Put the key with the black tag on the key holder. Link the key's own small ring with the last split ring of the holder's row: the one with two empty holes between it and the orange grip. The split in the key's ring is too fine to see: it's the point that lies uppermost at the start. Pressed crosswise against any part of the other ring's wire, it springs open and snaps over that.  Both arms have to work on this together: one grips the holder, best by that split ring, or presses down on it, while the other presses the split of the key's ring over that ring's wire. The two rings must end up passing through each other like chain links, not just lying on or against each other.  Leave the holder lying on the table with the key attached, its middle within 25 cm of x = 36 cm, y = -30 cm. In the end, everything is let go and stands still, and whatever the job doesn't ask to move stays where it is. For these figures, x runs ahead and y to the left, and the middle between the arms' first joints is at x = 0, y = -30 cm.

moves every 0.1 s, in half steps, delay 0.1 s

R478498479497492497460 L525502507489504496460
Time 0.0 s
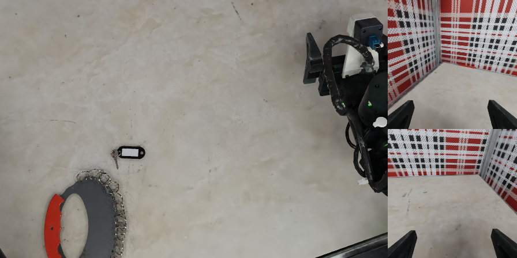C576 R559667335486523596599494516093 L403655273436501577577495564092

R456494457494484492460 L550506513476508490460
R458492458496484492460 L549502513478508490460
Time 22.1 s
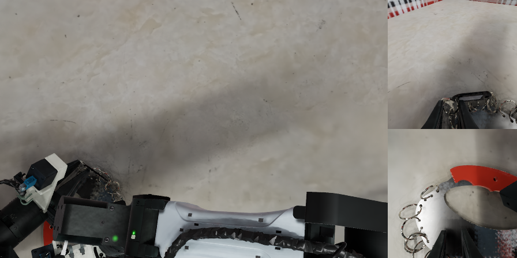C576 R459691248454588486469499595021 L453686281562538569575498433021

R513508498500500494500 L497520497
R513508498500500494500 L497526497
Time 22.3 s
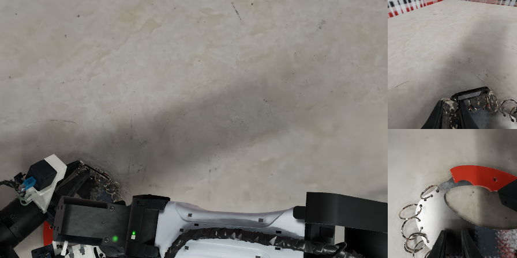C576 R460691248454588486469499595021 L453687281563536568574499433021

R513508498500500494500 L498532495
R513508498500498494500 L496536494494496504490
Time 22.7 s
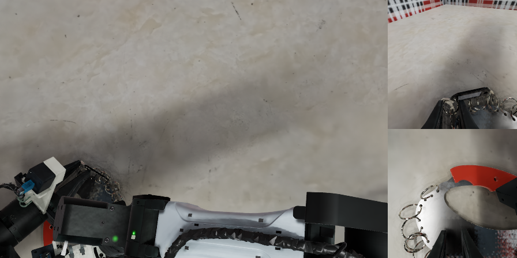C576 R460691248454588486469499595021 L453687282566532568572501430021

R513508498500500494500 L492538493488492504490
R511508498500500494500 L492538493485490505490
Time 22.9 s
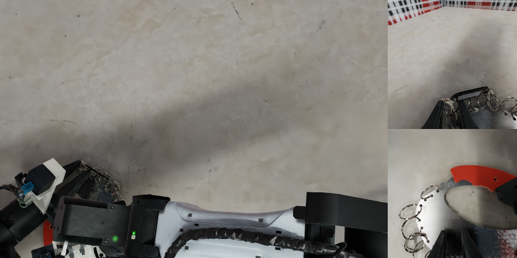C576 R460691248454588486469499595021 L453687282566531568571502430021

R511508498500500494500 L494538494483490505490
R511508498500498494500 L494524494483490505490
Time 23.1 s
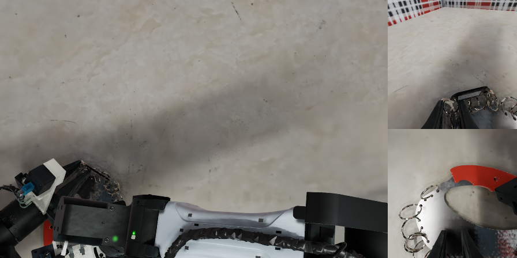C576 R460691248454588486469499595021 L453687282566531568571502430021

R511506498500500494500 L493512495483490505490
R509506499 L493502495483490505490
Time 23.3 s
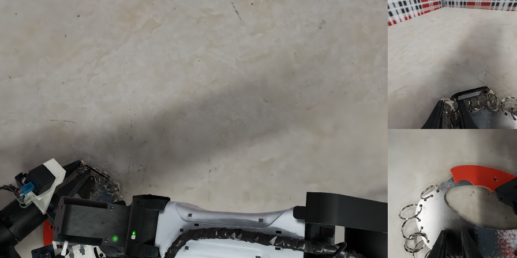C576 R460691248454588486469499595021 L453687281566532568572501430021

R510506497 L494494498485490505490
R509506499 L496492499490492505490
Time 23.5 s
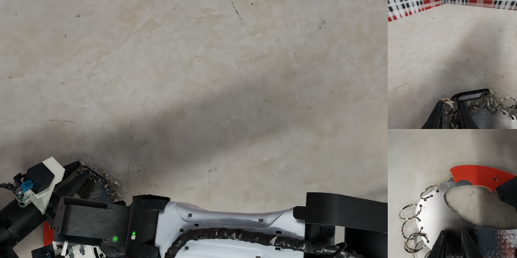C576 R460691248454588486469499595021 L452687281564535568573498432021

R509506499 L497486501494494504490
R508506501 L499488504499496504490
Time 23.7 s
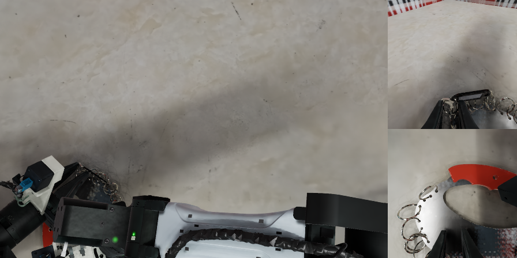C576 R460691248454588485469499595021 L452687280563538568574496433021

R508506501 L501488504
R508506503 L500488506505498504490
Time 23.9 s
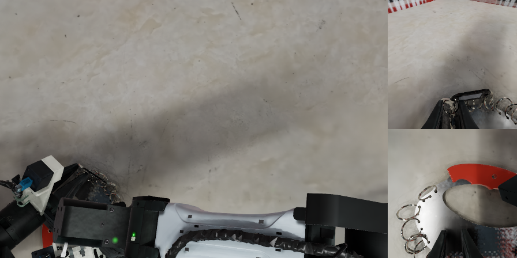C576 R460691248454588485468499595021 L452687280563539567574495433021

R508506503 L499486508505498504490
R508506503 L499486508505498504490
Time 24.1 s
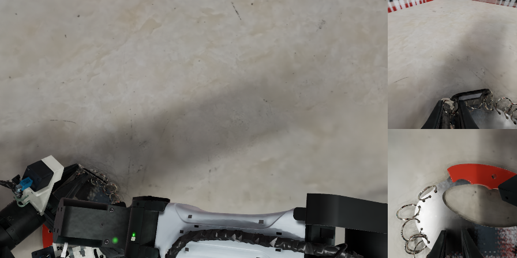C576 R460691248454588485468499595021 L452687280563539567574495433021

R508506503 L499486508505498504490
R508506503 L499486508507500505490
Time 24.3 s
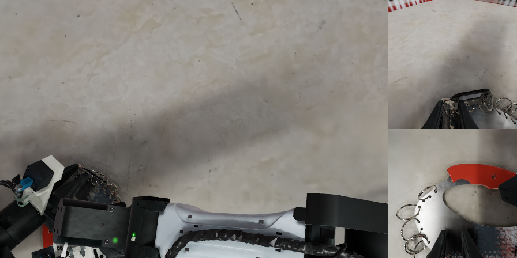C576 R460691248454588485468499595021 L452687280562540567575495434021

R508506503 L499488508507500505490
R508506503 L499488508508500503490
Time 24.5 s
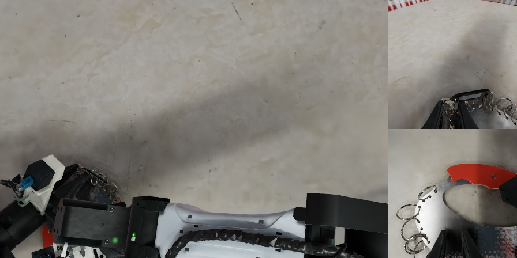C576 R460691248454588485468499595021 L452687280562540567575495434021

R508506503 L499488508508500503490
R508506503 L500488506508500503490
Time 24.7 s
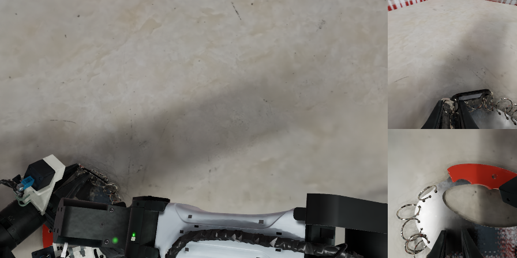C576 R460691248454588485468499595021 L452687280562540567575495434021

R508506503 L500488506508500503490
R508506503 L498488506508500501490
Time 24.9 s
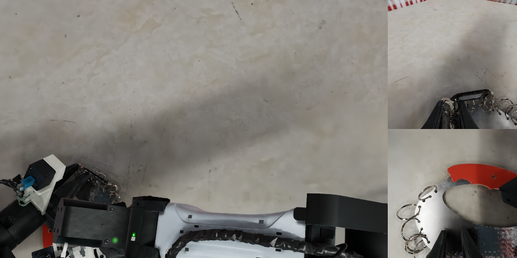C576 R460691248454588485468499595021 L452687280562541568575496434021

R508506503 L498488506506502500490
R508506503 L498490506506502500490
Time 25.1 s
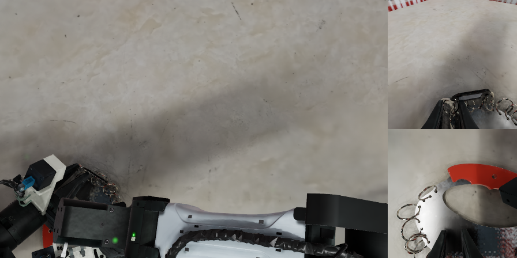C576 R460691248454588485468499595021 L452686280561540568575496434021

R508506503 L500490506506502500490
R508506503 L500490506
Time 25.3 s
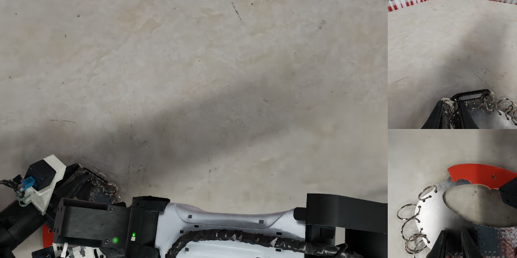C576 R460691248454588485468499595021 L452686280561540568575496434021

R508506503 L500490506
R508506503 L501492504
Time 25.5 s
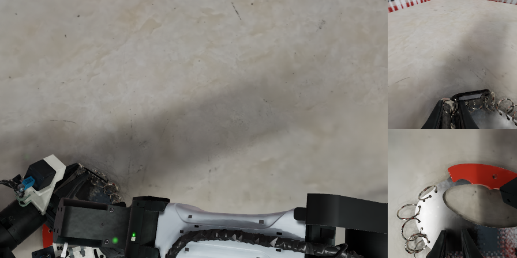C576 R460691248454588485469499595021 L452686280561540568575496434021

R508506503 L501492504
R508508503 L501492503
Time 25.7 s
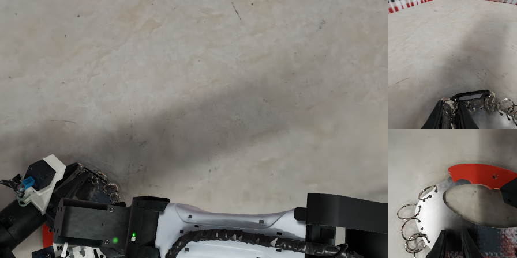C576 R460690248454588486469499595021 L452686280561540568575497434021

R508508503 L501494503
R508508503 L501496503
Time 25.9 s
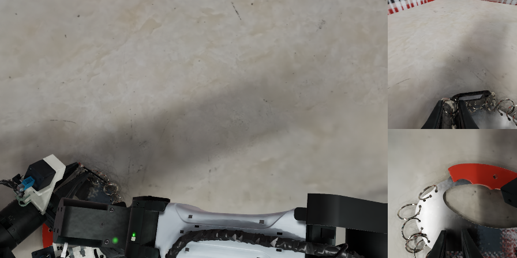C576 R460690248454588486469499595021 L452686281562539568575497434021

R508508503 L501496503
R508508503 L501496503
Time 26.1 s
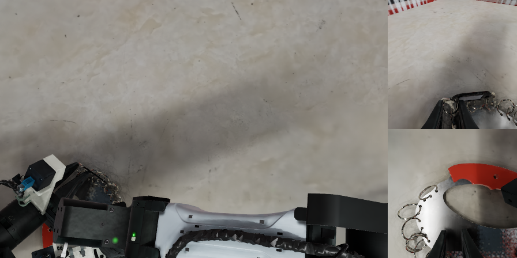C576 R460690248454588486469499595021 L452686281562539568575497434021

R508508503
R508508503
R508508503
R508508503
R508508503
R508508503
R508508503
R506508502
R506508502
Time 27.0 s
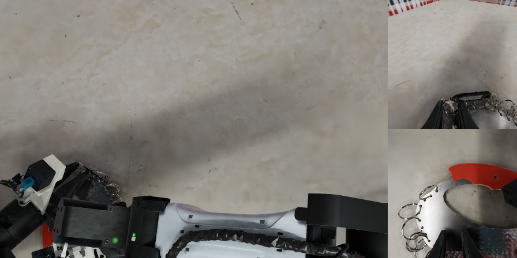C576 R460690248454588486469499595021 L452685281562539568575497433021

R506508502
R506508502
R506508500
R506508500
R508508501
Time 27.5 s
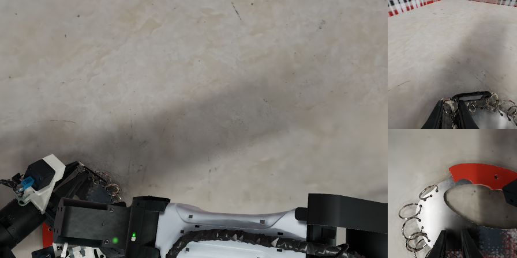C576 R460690248454588486469499595021 L452685281562539568575498433021

R506508500
R506508500
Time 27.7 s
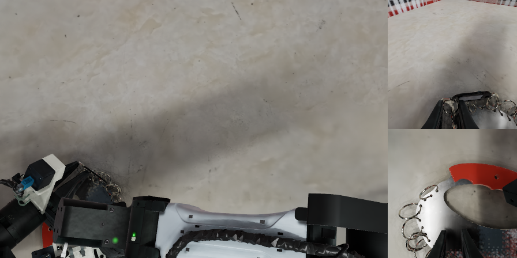C576 R460690248454588486469499595021 L452685281562539568575498433021

R506508500
R506508500
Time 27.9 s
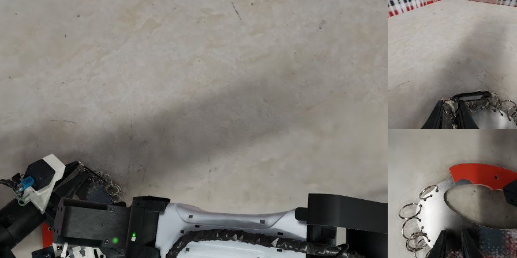C576 R460690248454588486469499595021 L452685281562539568575498433021

R506508500
R506508500
R506508500
R506508500
R506508500
R506510500
R506508500
R506508500
R506508500
R506508500
R506508500
R506508500
R506508500
R506508500
R506510500
R506508500
R506508500
R506508500
R506510500
R506510500
R506508500 L500506500
R506508500 L500510500
R506510500 L498514499
R506508500 L498516499
R506510500 L500516500500500500514
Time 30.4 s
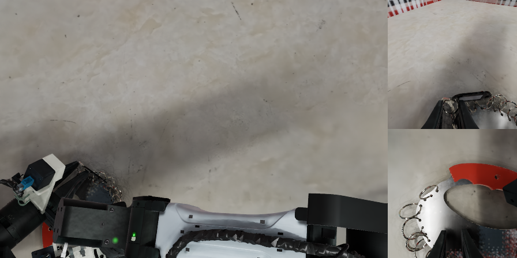C576 R460690248454588486469499595021 L452685281562538568575498433021

R506508500 L501514498498500499512
R506508500 L501514498498500499511
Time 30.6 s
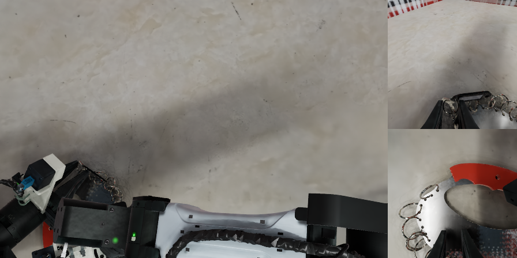C576 R461691248455588486469499595021 L452684282562537570575501433032

R504508501 L504522489492500497500
R502506501 L507530481487500495500
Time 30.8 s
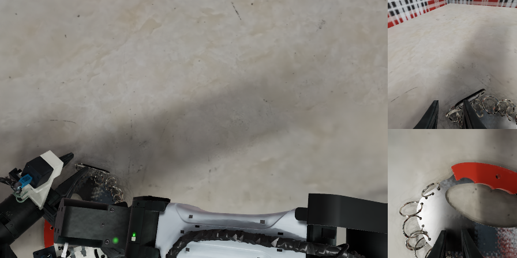C576 R461691248455588486469499595021 L452683283561535571575503433032

R502506501 L507532481487500495500
R494492498 L497516473487500495500
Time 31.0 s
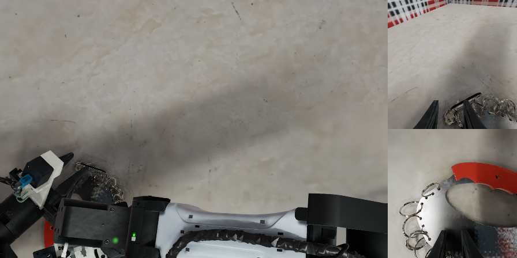C576 R461691248455588486469499595021 L452684283562536570575502433032

R487478495 L487494466491500497500
R486468497 L470466460492500497500
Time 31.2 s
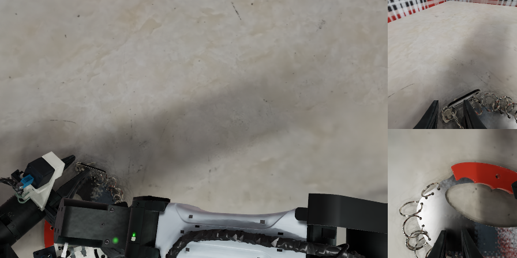C576 R462691248458589486469501595021 L451685282562538569575499434032

R484458498 L458444458
R478448501499500508500 L458442456494504498500
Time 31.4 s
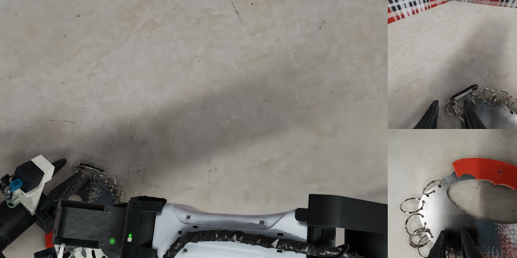C576 R463691247461591485469502595021 L446680280560537571576501435032

R475418504500500513500 L452438456492506497500
R475386506501500515500 L446432456489508496500
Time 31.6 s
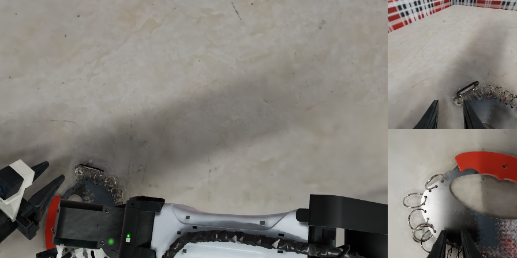C576 R465691247465592485469504595021 L441674278559537572577503436032

R475378510501500522500 L467452461489508494500
R473376512502500526500 L499478466488510492500
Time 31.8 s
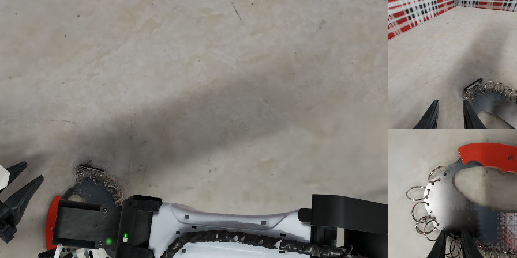C576 R467688247468594484469505595021 L433667277557537573578505437032

R471384511503500529500 L525504466487510489500
R469400510503500529500 L524506474491508490500
